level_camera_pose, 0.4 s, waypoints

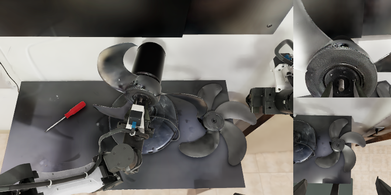R 340 605 290, -2 88 47, 100 0 4, 92. L -3 662 300, 18 -8 98, 98 1 -18, 28. Camera 1018, 2 90 43, 100 -2 0
R585651323498588547600500504092 L499665325518492598598501482028

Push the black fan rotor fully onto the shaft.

L498663316517493598599501483027
